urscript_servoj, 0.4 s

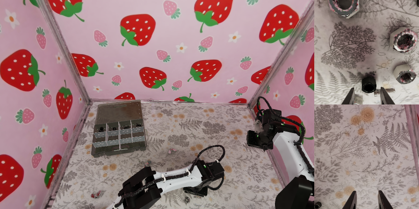R joints -13 94 81 -58 1 0, 357 -394 161, 31 -8 -95, -25 -97 0, 31. L joints -67 132 106 -64 0 -55, 171 -108 28, 1 -2 -100, -21 -98 2, 37. Camera -55 53 890, 67 2 -75, 3 -100 0
servoj([-0.2318, 1.6396, 1.4144, -1.0144, 0.0093, 0.0021]) # right
rq_move(171) # right
servoj([-1.1769, 2.3020, 1.8570, -1.1091, 0.0079, -0.9571]) # left
rq_move(156) # left

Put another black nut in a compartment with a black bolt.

servoj([-1.1755, 2.3319, 1.8547, -1.0853, 0.0174, -0.9493]) # left
rq_move(155) # left
